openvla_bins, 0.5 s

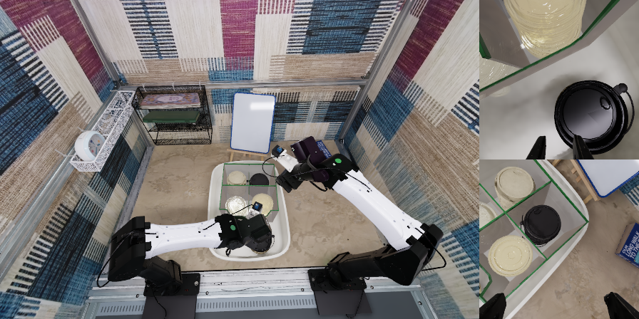R 173 54 763, -27 12 96, 68 -68 28, 82. L 40 277 778, 25 25 94, 87 36 -33, 25. Camera 891, -2 -64 -77

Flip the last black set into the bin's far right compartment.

145 93 128 101 94 165 255 128 127 128 128 128 128 70
